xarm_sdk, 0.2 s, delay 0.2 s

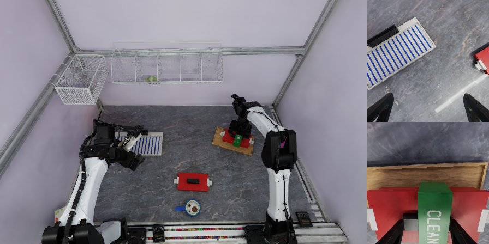R 463 -253 67, 11 -6 -99, -39 -92 2, 59. L 286 263 187, 47 -32 -82, -57 -82 -1, 94. Camera -118 63 894, 64 -2 -77, -2 -100 1
right.set_servo_cartesian([462.7, -252.8, 66.9, 179.0, -7.1, -22.9])
right.set_gripper_position(530)
left.set_servo_cartesian([286.4, 263.3, 187.1, -179.6, -34.8, -35.3])
left.set_gripper_position(842)

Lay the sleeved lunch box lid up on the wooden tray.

right.set_servo_cartesian([470.4, -247.2, 83.8, 180.2, -10.0, -21.7])
right.set_gripper_position(171)
left.set_servo_cartesian([286.4, 263.4, 187.1, -179.6, -34.8, -35.3])
left.set_gripper_position(849)
